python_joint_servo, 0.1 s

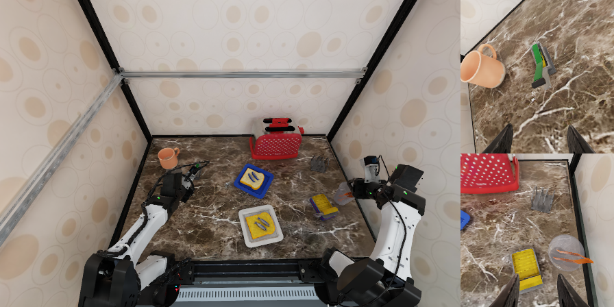R joints -38 59 61 -53 -26 -29, 257 -418 242, 71 -1 -71, -1 -100 0, 38. L joints -10 64 36 -16 -5 30, 323 261 140, 73 -5 -68, -43 -80 -41, 54. Camera -121 66 879, 64 -1 -77, -1 -100 0
right.servo_j([-0.660, 1.033, 1.057, -0.918, -0.451, -0.503])
right.gripper.move(0.038)
left.servo_j([-0.173, 1.113, 0.637, -0.272, -0.094, 0.515])
left.gripper.move(0.054)

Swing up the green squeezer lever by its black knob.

right.gripper.move(0.040)
left.servo_j([-0.133, 1.279, 0.771, -0.341, -0.019, 0.104])
left.gripper.move(0.048)
